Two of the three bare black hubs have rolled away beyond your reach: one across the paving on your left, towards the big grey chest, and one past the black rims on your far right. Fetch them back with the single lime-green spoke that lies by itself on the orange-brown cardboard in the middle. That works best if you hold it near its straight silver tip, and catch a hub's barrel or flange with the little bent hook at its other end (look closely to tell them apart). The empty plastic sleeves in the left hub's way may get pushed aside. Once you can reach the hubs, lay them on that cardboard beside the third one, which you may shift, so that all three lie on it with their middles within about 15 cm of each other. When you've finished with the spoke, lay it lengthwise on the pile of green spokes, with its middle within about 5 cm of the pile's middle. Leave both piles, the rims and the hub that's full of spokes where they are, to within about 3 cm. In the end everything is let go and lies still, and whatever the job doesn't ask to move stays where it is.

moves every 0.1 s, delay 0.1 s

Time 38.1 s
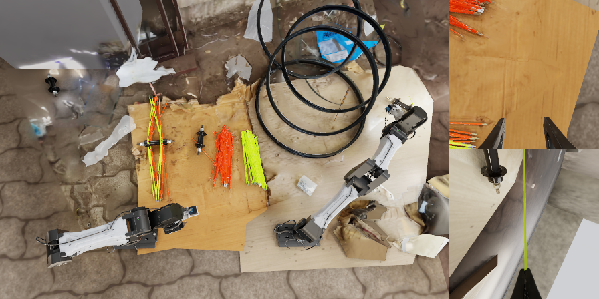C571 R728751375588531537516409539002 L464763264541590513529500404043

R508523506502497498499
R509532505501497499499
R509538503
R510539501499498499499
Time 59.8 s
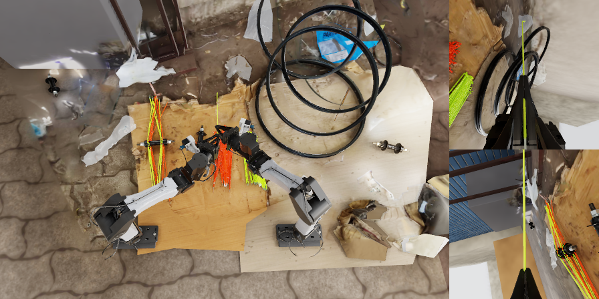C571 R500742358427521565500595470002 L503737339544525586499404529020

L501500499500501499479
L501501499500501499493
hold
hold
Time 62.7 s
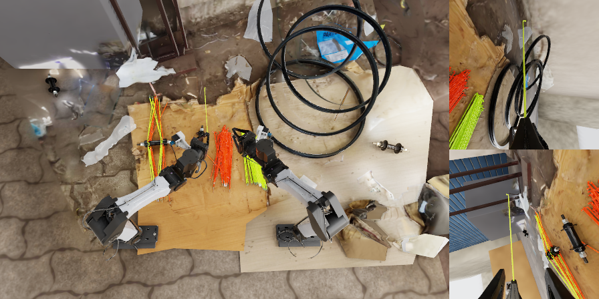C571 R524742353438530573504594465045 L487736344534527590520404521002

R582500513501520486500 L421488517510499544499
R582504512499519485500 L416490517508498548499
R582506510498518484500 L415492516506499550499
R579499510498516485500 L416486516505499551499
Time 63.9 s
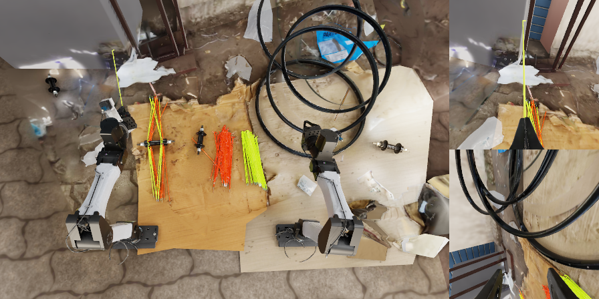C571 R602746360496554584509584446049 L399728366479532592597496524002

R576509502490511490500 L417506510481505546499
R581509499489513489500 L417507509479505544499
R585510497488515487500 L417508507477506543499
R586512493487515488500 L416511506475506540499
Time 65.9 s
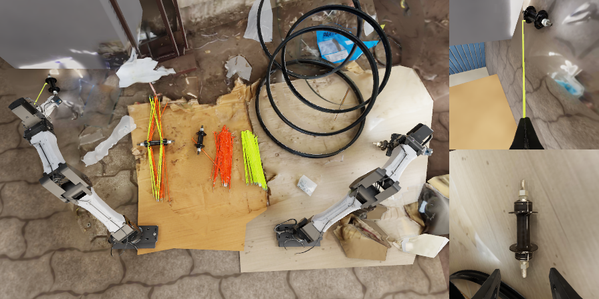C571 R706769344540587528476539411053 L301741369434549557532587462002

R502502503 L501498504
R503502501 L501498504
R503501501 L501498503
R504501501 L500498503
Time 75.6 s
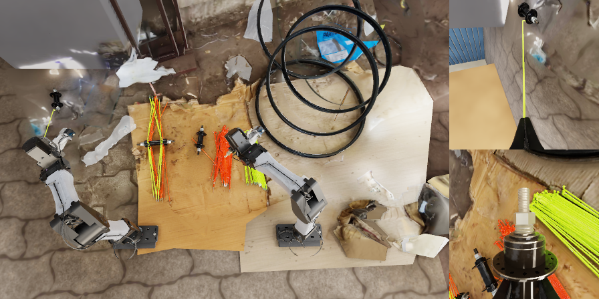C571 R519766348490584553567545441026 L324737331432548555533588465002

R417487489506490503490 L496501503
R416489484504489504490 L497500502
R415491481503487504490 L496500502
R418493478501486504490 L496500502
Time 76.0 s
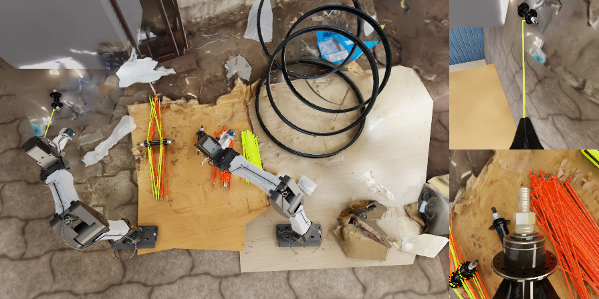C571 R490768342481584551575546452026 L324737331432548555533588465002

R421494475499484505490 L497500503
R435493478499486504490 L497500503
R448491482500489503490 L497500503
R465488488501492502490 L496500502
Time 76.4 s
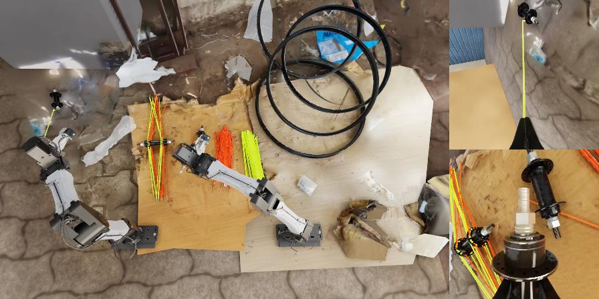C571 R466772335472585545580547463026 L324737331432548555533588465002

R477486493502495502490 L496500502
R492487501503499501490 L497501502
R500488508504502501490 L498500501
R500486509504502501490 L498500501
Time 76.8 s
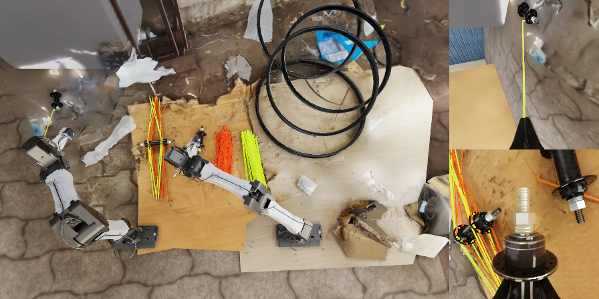C571 R462774333472586543582545465026 L324738331432548555533587465002

R499485509505502502490 L498500501
R497483507505501503490 L498500502
R497482507505501503490 L498500501
R497481507505501503490 L498500501
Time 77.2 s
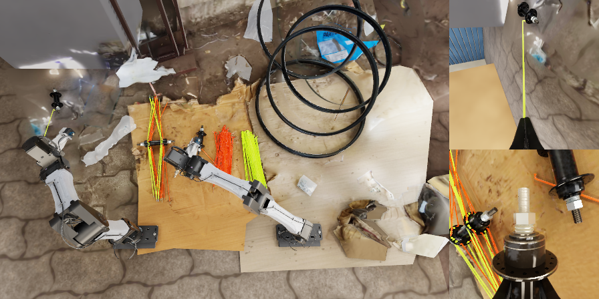C571 R462774333473586543583544465026 L324738331432548555533587465002

R497481507505501503490 L498500501
R497481507505501504490 L498500501
R496481508506501504490 L498500501
R496481508506501504490 L498500501
R496481508506501504490 L498500501
R496481508506501504490 L498499501
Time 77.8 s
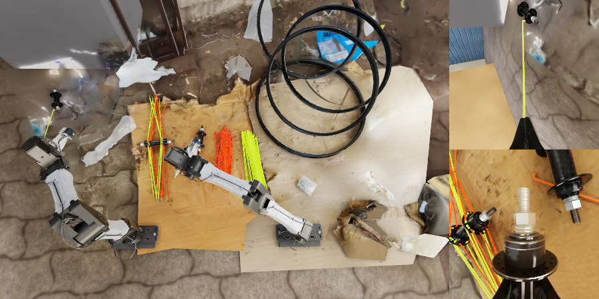C571 R462775333473586543583543465026 L324738332432549555534587465002

R496481508506501504490 L499498501
R496482507505501504490 L499498501
R497483505504501503490 L500498501
R498485502502501503490 L499498501
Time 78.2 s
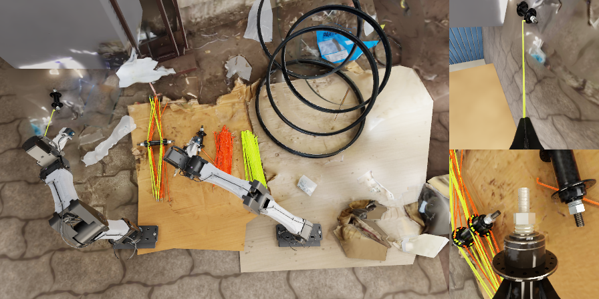C571 R462774334473585546582545465026 L323738332432549555534587465002

R498486502502500503490 L500498501
R498486502502500503490 L499498501
R498486501502500503490 L499498501
R499486501 L499498500
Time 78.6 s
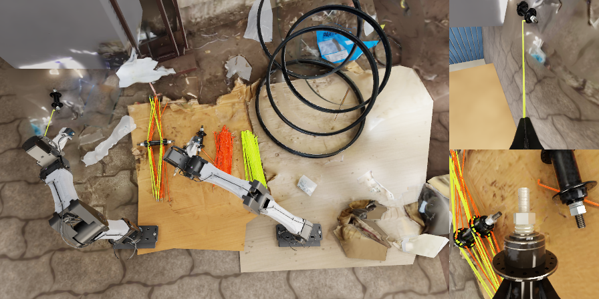C571 R462774335472584546582546466026 L323738332432549555534587465002

R499486501 L499498501
R499485501 L500498501
R498484501501500503490 L500498501
R499484501 L500498501
R499484501 L499498500
R494486507502500505490 L496496506502501502499
R490488513503501507490 L492494511503501502499
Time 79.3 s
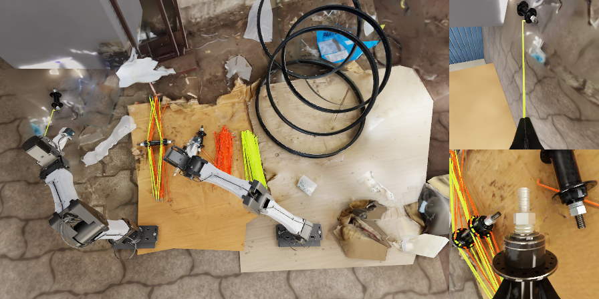C571 R462774335473584546582546466026 L323738332432548555534587465002

R486496517502500509490 L488495520502501502499
R483504520501500510490 L485497525
R487525518500500506490 L483505528499501499499
R491543514498499502490 L484513529497502497499
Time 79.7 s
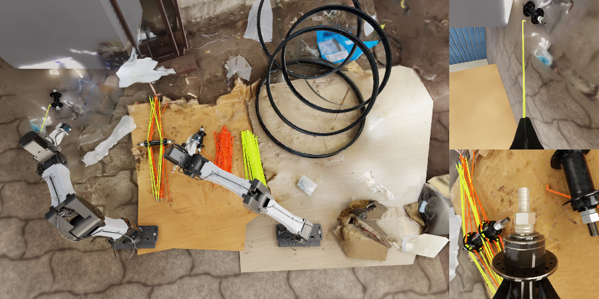C571 R459774340468581549579551466026 L318737339431546556532588466002

R493544508497498501490 L483514529497502498499
R494542504497498501490 L484514527498501498499
R494532502498498502490 L487511524501501501499
R493523502499498503490 L489508522503501503499
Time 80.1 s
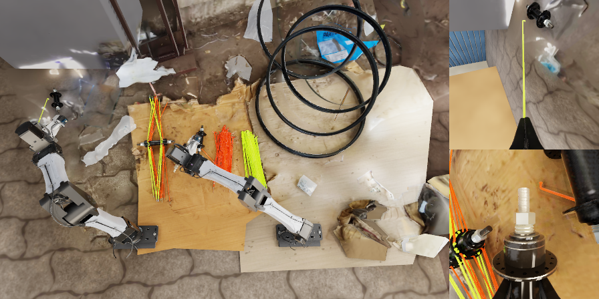C571 R460787341470583547580549465026 L311741348432547556532588465002

R492516502499499504490 L495519513502501501499
R493514502499499504490 L499529506500501500499
R494514501499499503490 L502528502
R497515500 L504527500
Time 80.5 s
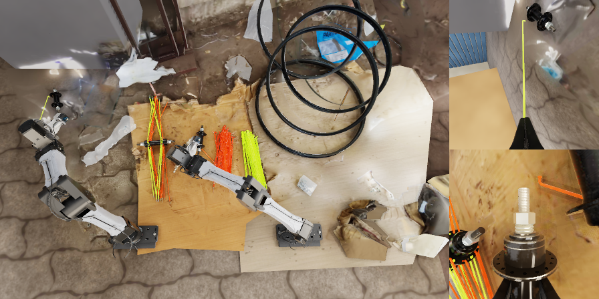C571 R458789342468581549578552466026 L310746351432546557531589466002

R500509499499500500490 L503522500
R502503498499501498490 L503516501
R503504497499501498517 L502509498
R503504498499501498517 L501505496498500498499
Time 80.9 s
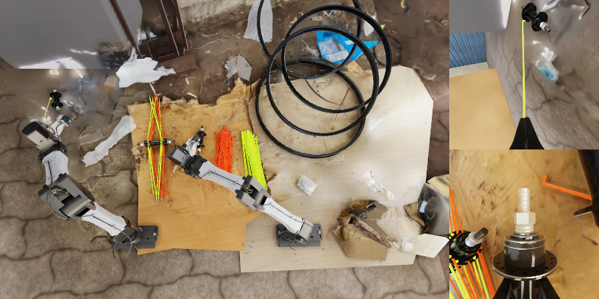C571 R458789343467580549578553466026 L309749351431545557531589467002

R504504499499501498516 L502506495498500498499
R504505497498501498500 L503506496
R503505496497500498500 L503505497
R503506496497500498500 L503505497
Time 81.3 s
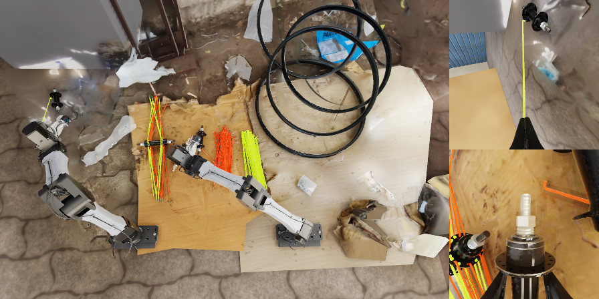C571 R458788343468580551578553466041 L309749351431545557531589467002

R508505493496500496500 L503506497
R512504490495500494500 L504505497
R513498487495501494500 L504505497
R513492486496501494500 L503506497
R514478485497502496500 L503506497
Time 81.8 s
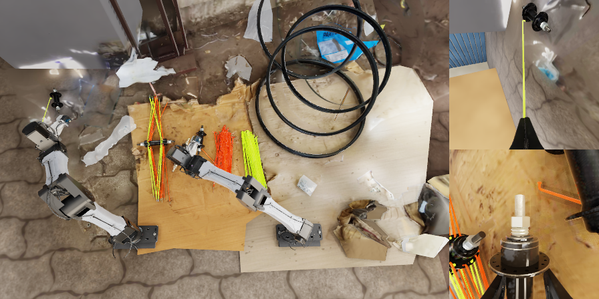C571 R460789343471581551579550465041 L309749351431545557531589467002

R515466484498502497500 L503506497
R524459487498504497500 L504506497
R534458491498506497500 L504506497
R551463496496509496500 L503505497
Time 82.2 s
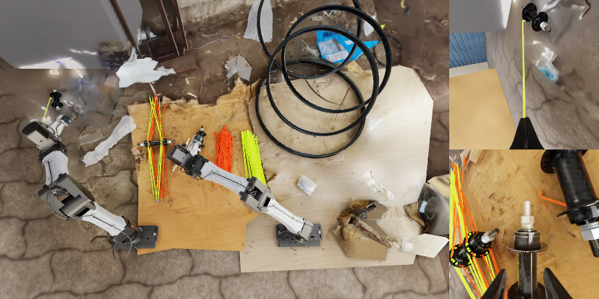C571 R463776341471580553577552464041 L309749351431545557531589467002

R563468500495512495500 L503505497
R577473506495515495500 L503505497
R586475511495518495500 L503505497
R591479509495520495500 L503505497
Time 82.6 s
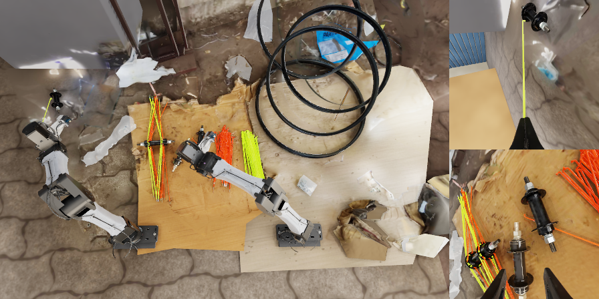C571 R483764343479581556573550454041 L310749351432546557531589466002

R590479507496520496500 L503505497
R590482502495520496500 L503505498
R590484500494519496500 L503505498
R591486499494519496500 L503504497
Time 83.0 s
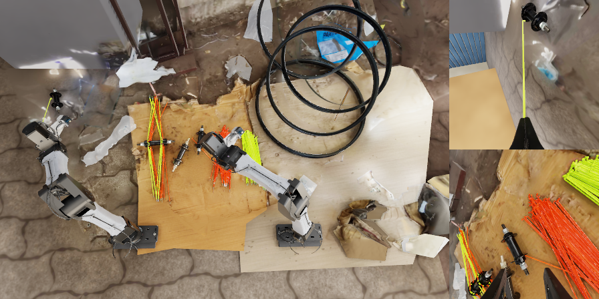C571 R510754347491580559562551440041 L310749351432546557531589466002

R592488496493519496500 L503504497
R592490493493520496500 L503504497
R590491490492519496500 L503504497
R587494486491518497500 L503504497
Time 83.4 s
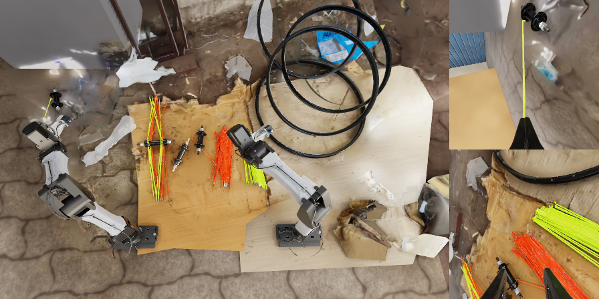C571 R539746349504580559548551428041 L310749351432546557532589466002

R584497483489516498500 L502503498
R581500480487515500500 L502501498
R578502478486513501500
R577504477486513502500 L500498499
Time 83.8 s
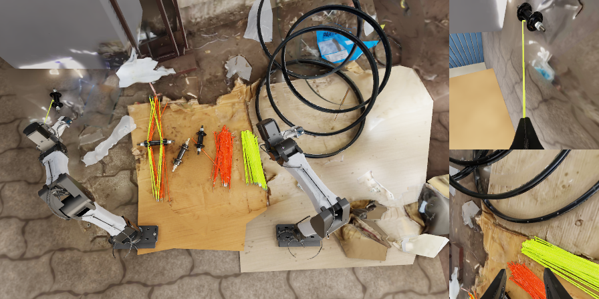C571 R567740348515581556530550419041 L310751351432548556533588465002

R577505476487514501500 L500498500
R576502477488514502500 L501497500
R575500478490515502500 L501497500
R573499479491514503500 L500497500
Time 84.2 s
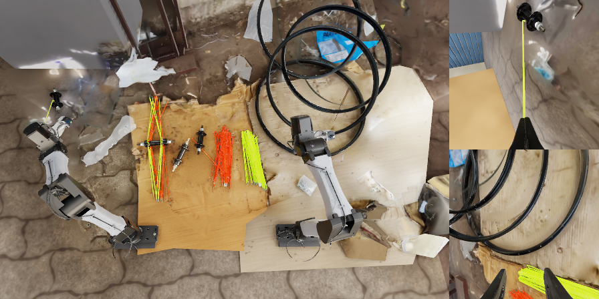C571 R595737345526583549511548413041 L310751350432548556533588465002

R570496480492514503500 L500497499
R558501484492511504500 L500497499
R547505487491509504500 L500497500
R528511489490504505500 L501497500
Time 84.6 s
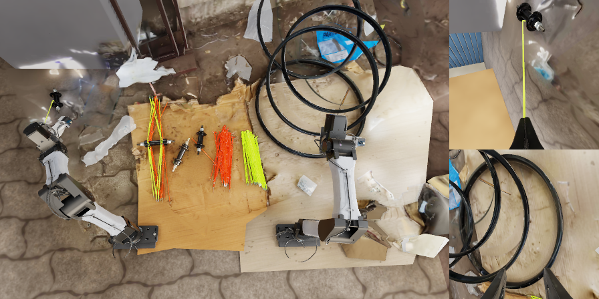C571 R620733340535583542494547412041 L310751350432548556533588465002

R517514491490502505500 L501497500
R505513494493500504500 L500497500
R501509496496500502500 L500497499
R497508497496499502500 L500497500
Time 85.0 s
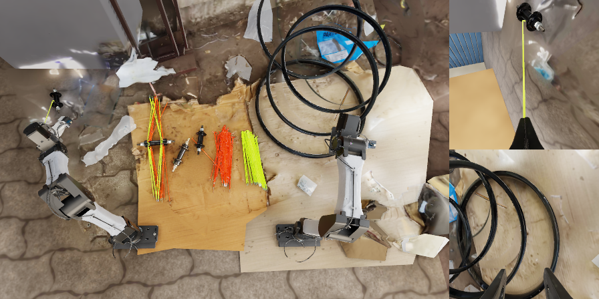C571 R625734339537584539491545411041 L310751350432548556533588465002

R497508497496499502500 L500497500
R496509495495499502500 L500497500
R497509495495499502500 L500497500
R497510495495499502500 L500497500
R497509495495499502500 L500497500
R496510494495499502500 L500497500
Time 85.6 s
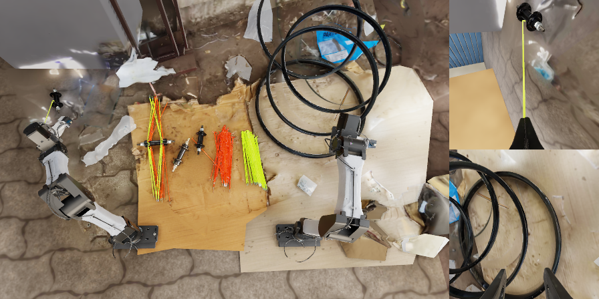C571 R626733340537584540491546412041 L310751350432548556533588465002

R497510494495499502500 L500497500
R497510494495500502500 L500497500
R497510493495500502500 L500497500
R496511493494499502500 L500497500
R497511493494499503500 L500497500
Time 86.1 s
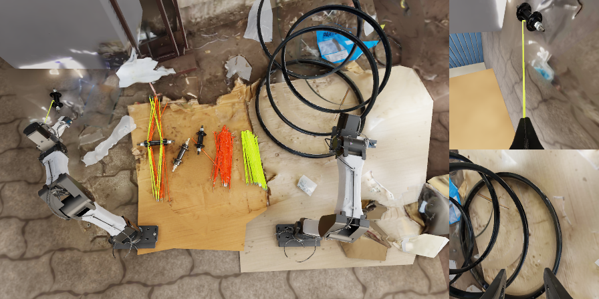C571 R626733340538583540491547412041 L310751350432548556533588465002

R497511493494499503500 L500497500
R496511493494499503500 L501499500
R495511494494499503500 L501500500502500502499
R495511494494499503500 L501501499
R496511493494499503500 L502501497502500502499
R496511493494499503500 L502496495503500503499
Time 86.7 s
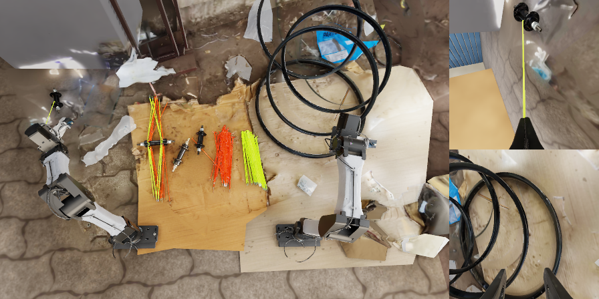C571 R626733340538583540491547412041 L311753350432548556533588465002

R496511493494499503500 L502494492503499503499
R495511494494499503500 L504494486502499502499
R495511494494499503500 L504494482502498502499
R495510494495499503500 L507495475502498502499
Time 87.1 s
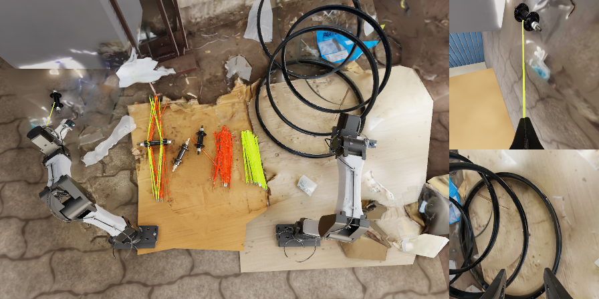C571 R626733340538584540491546412041 L313753347432547556532588466002

R496510494495499503500 L508496470502497502499
R496510494495499503500 L510498465501497501499
R496510494495499503500 L511498464501497501499
R496510494495499503500 L512499466501497501499
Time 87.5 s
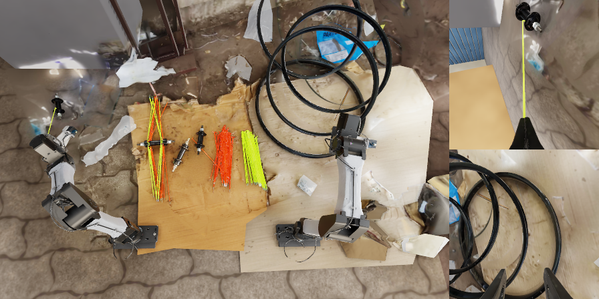C571 R626733340538584540491546412041 L318752337431546555533589467002

R495510495495499503500 L512500468501497501499
R495509495496499503500 L509500475501497502499
R496508497496499502500 L505498481501498502499
R497507498497500502500 L501495488500498501499
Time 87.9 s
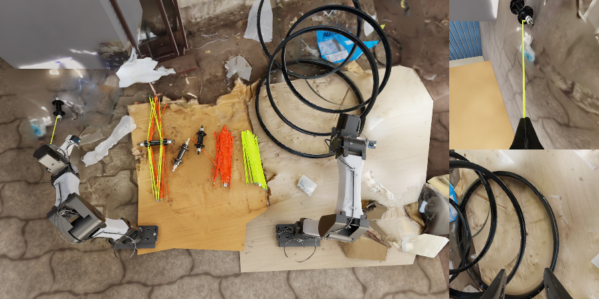C571 R625734339537585539491545411041 L323752328430547554534588468002

R497507498497500502500 L499493492498499499499
R498507498497500502500 L498484498
R498507499 L496475502
R498506499 L494464506
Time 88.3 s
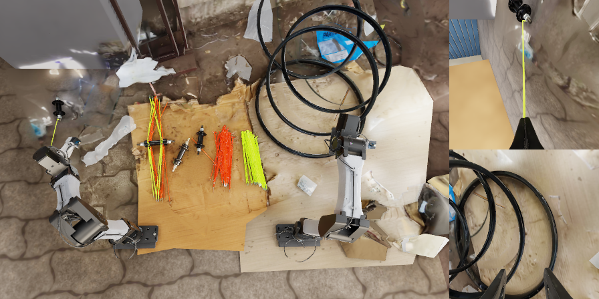C571 R625734338537585538491544411041 L323749327430549553535587466002

R498506500 L496460506500500501499
R498506500 L499470504
R498506500 L500480502
R498506500 L499495501
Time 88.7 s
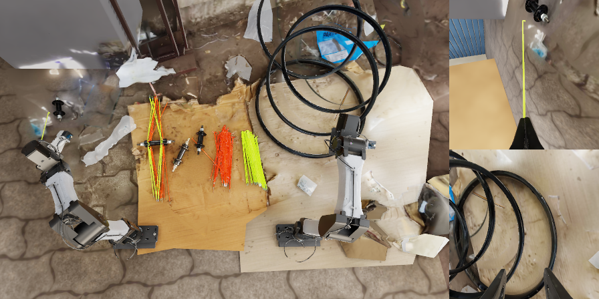C571 R625734338537585538491544410041 L321738328429546553534588468002

R498505500 L498504502
R498505500 L498504502
R498505500 L498503503
R498505500 L497503503
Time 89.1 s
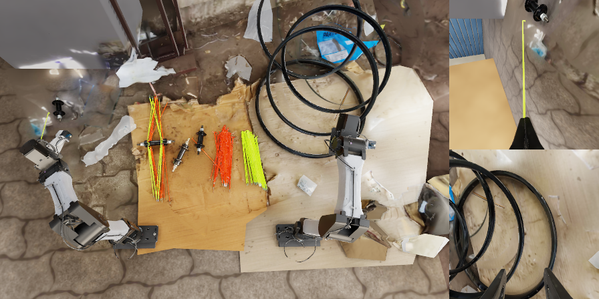C571 R625735338536585537491543410041 L321738328429547552535588467002

R497505500 L497503503
R498505500 L497503503
R498503500 L498503503
L497503503
L498503503
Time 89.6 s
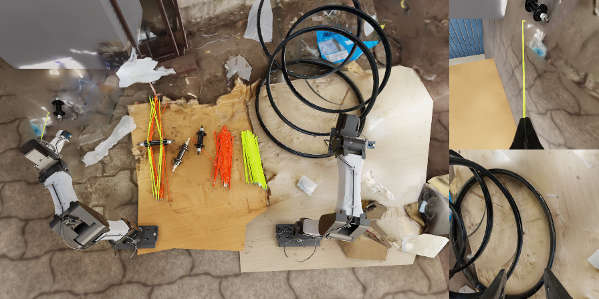C571 R625736338535586536490542410041 L321738328429547552535588467002

L498503503
L498503503
L498503503
L498503503
L498503503
L498502503
L498499503
L499497502
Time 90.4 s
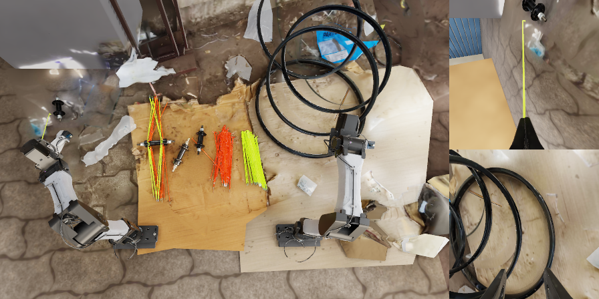C571 R625736338535586536490542410041 L321740328430549552535587466002

L499496502
L499497501
L499497501
L499497501
L499496501
L499497501
L499497501
L501490501
L502484500
L509479500503500499499
L516477499504499498499
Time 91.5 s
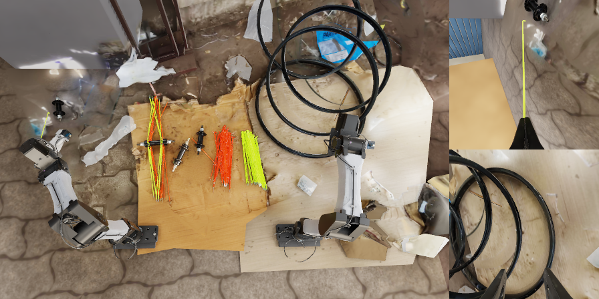C571 R625736338535586536490542410041 L321737329429548552535588467002

L531477498507498494499
L542474497509497492499
L558477497513497488499
L569485496515496484499
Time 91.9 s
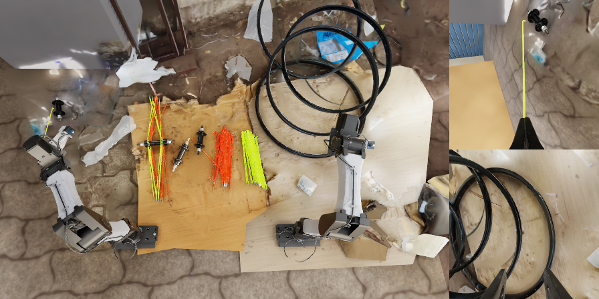C571 R625736338535586536490542410041 L332730331432548556539588473002

L579493496516496480499
L583501495516495477499
L583505494515494476499
L582506492515493475499
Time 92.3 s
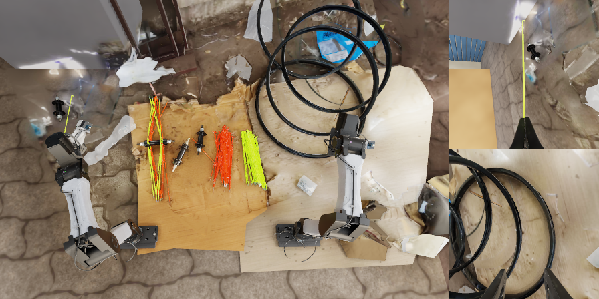C571 R625736338535586536490542410041 L360725333442547566554583487002

L580504491514491475499
L577502490514490476499
L575503491512490476499
L573502492512489477499
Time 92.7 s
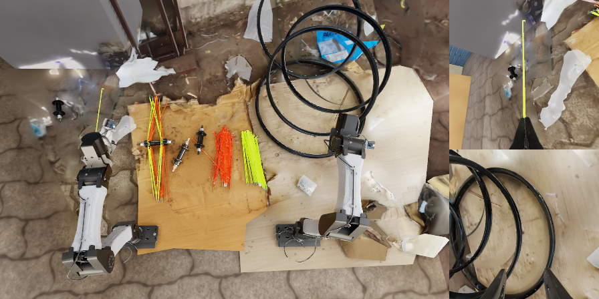C571 R625736338535586536490542410041 L390725335455550574572570496002

L572502491511488477499
L571503491511487478499
L569509489509487479499
L568511487508487480499
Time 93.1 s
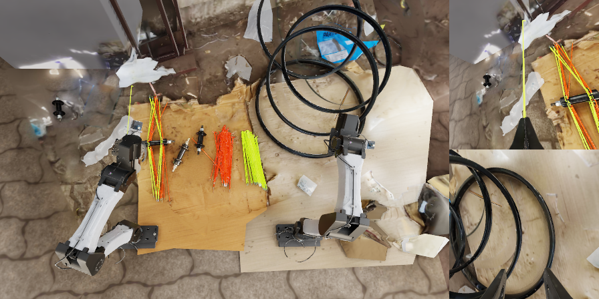C571 R625736338535586536490542410041 L420727334466552578585552502002

L567512486508487481499
L566511487508487481499
L565513486508488482499
L565515486508488482499
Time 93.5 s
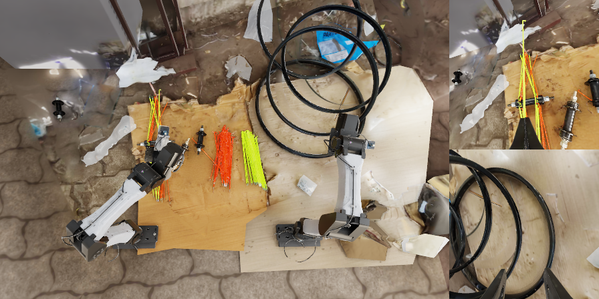C571 R625736338535586536490542410041 L449732331474554580594534507002

L565517484507489483499
L565518484507490484499
L564520483507491485499
L564522483507491486499
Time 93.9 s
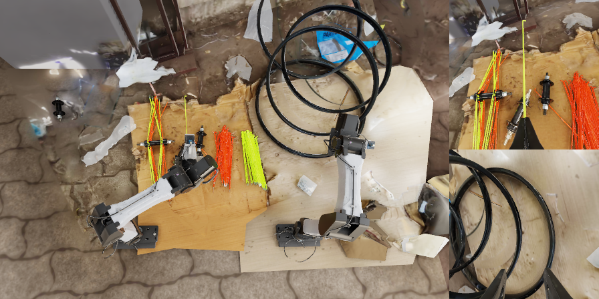C571 R625736338535586536490542410041 L477739325482555582598515511002

L563524482506492487499
L563526482506493488499
L561528480506494490499
L560529479507495490499
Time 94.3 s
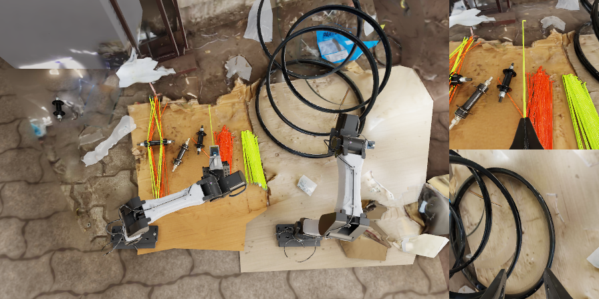C571 R625736338535586536490542410041 L504748318490554583599498514002

L558532479507496491499
L556533479507497492499
L553534483508497492499
L550535486508497492499
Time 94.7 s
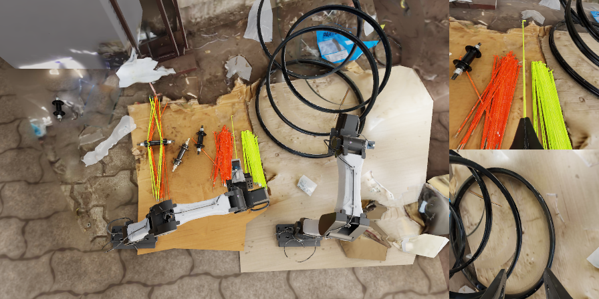C571 R625736338535586536490542410041 L528760310498552586598483513002

L542536491507497493499
L536537495507497493499
L522536499506497497499
L512535502505497500499
